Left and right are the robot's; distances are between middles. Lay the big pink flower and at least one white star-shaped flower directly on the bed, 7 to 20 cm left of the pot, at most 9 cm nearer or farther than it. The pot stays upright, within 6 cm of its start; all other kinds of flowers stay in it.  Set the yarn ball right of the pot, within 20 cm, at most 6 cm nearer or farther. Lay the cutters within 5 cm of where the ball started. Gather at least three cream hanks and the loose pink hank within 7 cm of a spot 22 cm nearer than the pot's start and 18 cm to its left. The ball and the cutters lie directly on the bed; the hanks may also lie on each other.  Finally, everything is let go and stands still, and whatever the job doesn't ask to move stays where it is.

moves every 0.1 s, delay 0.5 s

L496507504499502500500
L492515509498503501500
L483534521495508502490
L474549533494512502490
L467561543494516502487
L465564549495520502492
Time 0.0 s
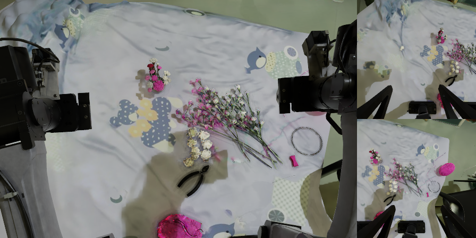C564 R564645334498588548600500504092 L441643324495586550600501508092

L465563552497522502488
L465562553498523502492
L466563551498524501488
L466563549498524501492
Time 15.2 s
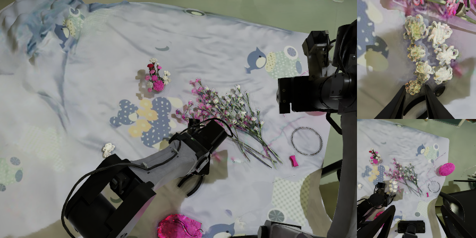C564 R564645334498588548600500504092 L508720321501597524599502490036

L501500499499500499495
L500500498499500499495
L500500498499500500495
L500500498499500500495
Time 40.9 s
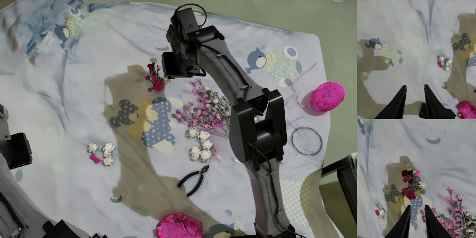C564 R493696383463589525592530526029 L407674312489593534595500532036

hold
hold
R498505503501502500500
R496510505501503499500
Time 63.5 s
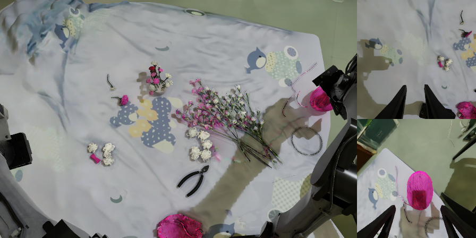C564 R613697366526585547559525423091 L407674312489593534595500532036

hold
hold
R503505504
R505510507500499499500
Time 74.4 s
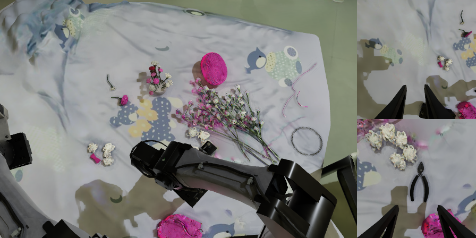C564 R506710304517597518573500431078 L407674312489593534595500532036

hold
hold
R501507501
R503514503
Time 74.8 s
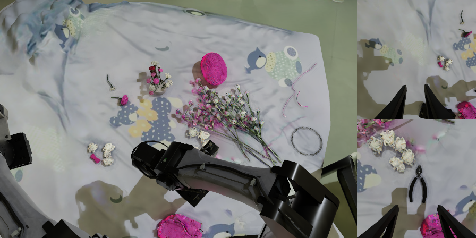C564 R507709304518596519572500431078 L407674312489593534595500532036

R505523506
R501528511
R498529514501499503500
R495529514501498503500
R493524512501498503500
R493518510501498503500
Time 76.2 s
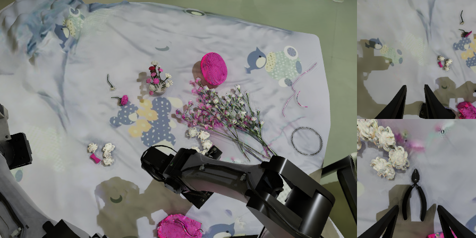C564 R510719305518597519572500431078 L407674312489593534595500532036

R497509505499499500492
R497507505500499501492
R497503504500499501492
R498502502500500501492
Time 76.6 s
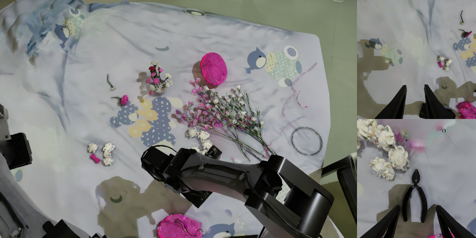C564 R510720305518597519573500431072 L407674312489593534595500532036

R498502501500500501492
R498502501500500500492
R498502501500501500492
R498502501500501500492
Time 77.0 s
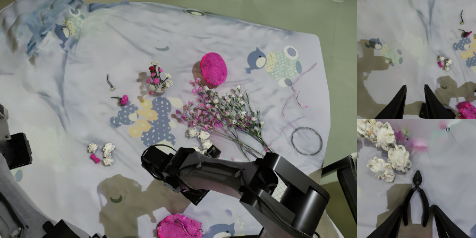C564 R510721306518597519573500432060 L407674312489593534595500532036

R499502500500501501495
R499502500500501501506
R498502501
R499502500
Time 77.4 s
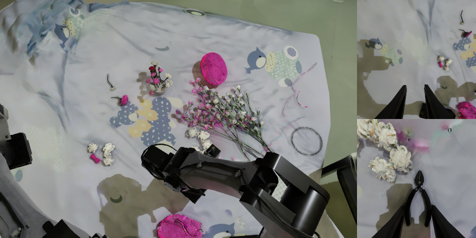C564 R510721306518597519573500432052 L407674312489593534595500532036

R499502500
R498502500
R498493500
R497485499
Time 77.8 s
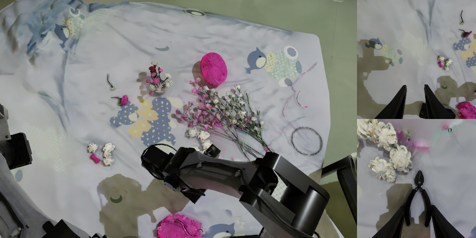C564 R510721306518596519573500432052 L407674312489593534595500532036

R499469500
R501453501500500500500
R519439511500498501500
R539432519500496501500
R563442526499492499500
R572455528497488498500
R575470530497484497500
R573478531497481498500
R569484532498478499500
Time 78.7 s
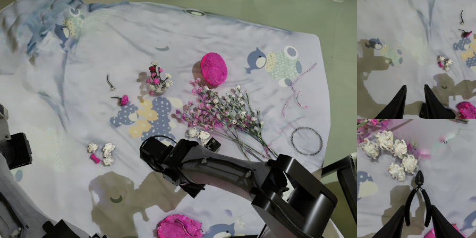C564 R511712310516597520573502431052 L407674312489593534595500532036

R565486536500477501500
R561485544503476502500
R560485551505476502500
R560485557506477502500
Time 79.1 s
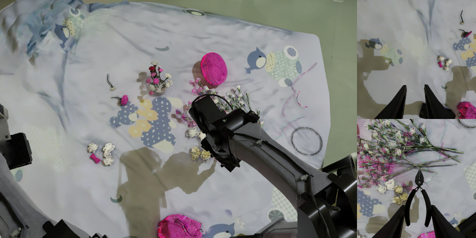C564 R535701323518597519572501431052 L407674312489593534595500532036

R561485558507477502500
R562486558507478501500
R563488557508479501500
R561493554508480501500
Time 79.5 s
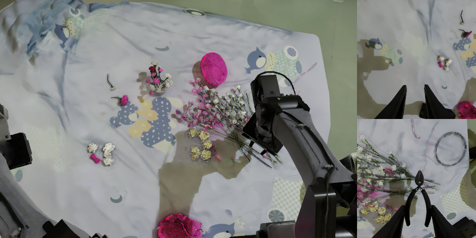C564 R561701332517598514579495438052 L407674312489593534595500532036

R558497552508482501500
R549505546507484500500
R541510542507485500500
R528515533507488500500
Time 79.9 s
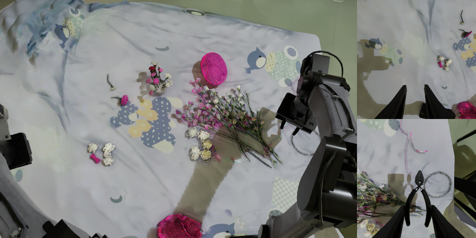C564 R584702346513598515586496449052 L407674312489593534595500532036

R520518529507490500500
R511513523508493499500
R506508523509495499500
R503502521510496499500
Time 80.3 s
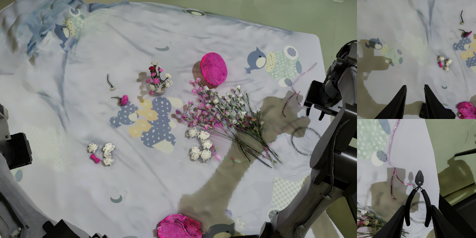C564 R604708359510598516591498459052 L407674312489593534595500532036

R501504517508497500500
R499505512506498501500
R498505509505498501500
R497500508505498501528
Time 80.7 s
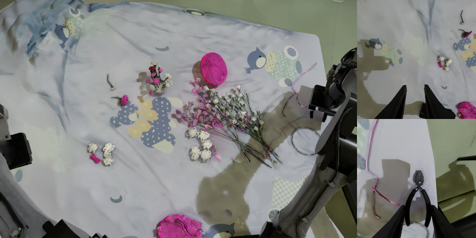C564 R610718363508598516594498466052 L407674312489593534595500532036

R497498508504498501528
R495498507504498501517
R493498506503498502500
R493498506503498502500
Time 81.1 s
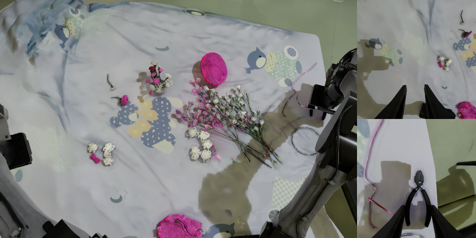C564 R612721365509598520595498467052 L407674312489593534595500532036

R493498506503498502500
R494498505502498502500
R495498503
R496498502
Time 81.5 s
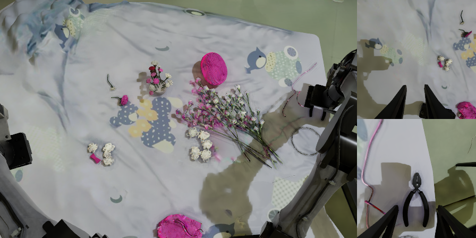C564 R613721366510597521594498467079 L407674312489593534595500532036

R498498502
R498498501
R498498501
R498498501
R498498501
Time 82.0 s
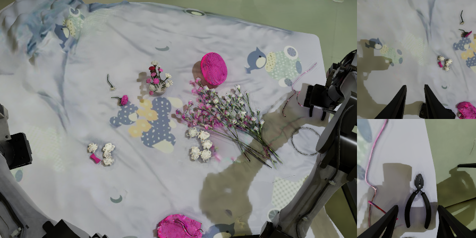C564 R612721367508597523595500468080 L407674312489593534595500532036

R499498501
R499498501
R499498501
R499498501
R499498501
R500498501
R500498500
R500498500
hold
R500490500
R500482499
R497473498
R494464499502499499500
R479452498504495498500
R466443498507492498500
R449439493508488498500
R439443487507486499500
R436447485506485499500
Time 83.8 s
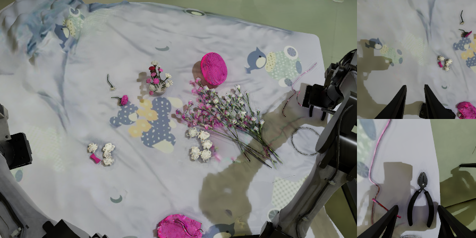C564 R610721366506597522595501469080 L407674312489593534595500532036

R437450484506485499500
R438450484506486499500
R439451483506486499500
R445455484506488498500
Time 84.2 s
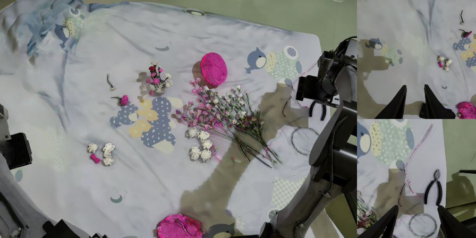C564 R597704367504595530598502479080 L407674312489593534595500532036

R451460485505491498500
R463468487504494498500
R473473490503497498500
R487476494504501498500
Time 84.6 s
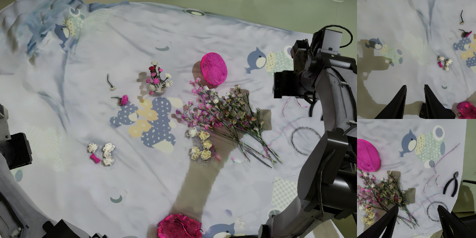C564 R577690364498593537600503496080 L407674312489593534595500532036

R495476498505503498500
R503478501505505497500
R507480503505505497500
R509482503505505497500
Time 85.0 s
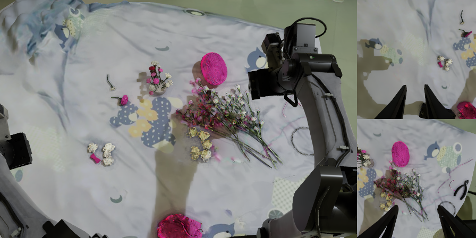C564 R555677359491590542599503516080 L407674312489593534595500532036

R509483503505505497500
R509483503505505497500
R510483503505505497500
R509485503504505497500
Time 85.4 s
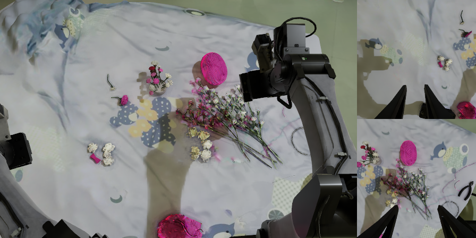C564 R550675357488590541598504520080 L407674312489593534595500532036

R507490503503504498500
R505497501
R503501500
R501502500
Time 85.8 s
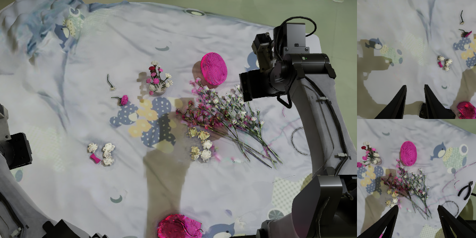C564 R550674357489590542598503519080 L407674312489593534595500532036

hold
hold
hold
hold
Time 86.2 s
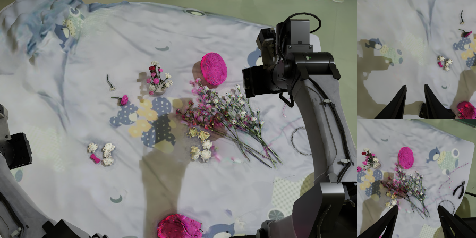C564 R552670358492589546599500516080 L407674312489593534595500532036

hold
hold
hold
hold
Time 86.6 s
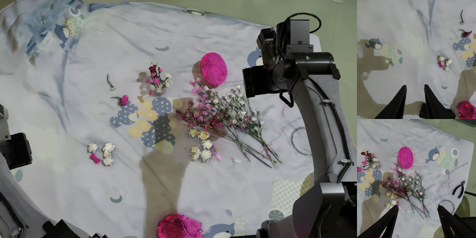C564 R552670358493589546599500515080 L407674312489593534595500532036

hold
hold
hold
hold
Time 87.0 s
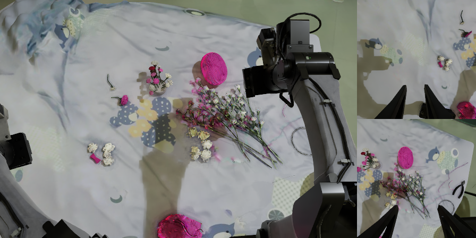C564 R552670358493589546599500515080 L407674312489593534595500532036

hold
hold
hold
hold
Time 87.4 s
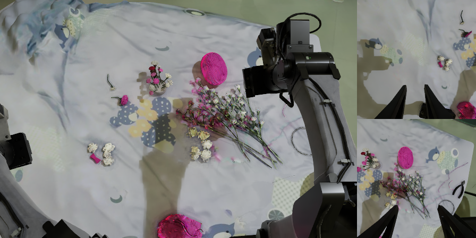C564 R552670358493589546599500515080 L407674312489593534595500532036

done
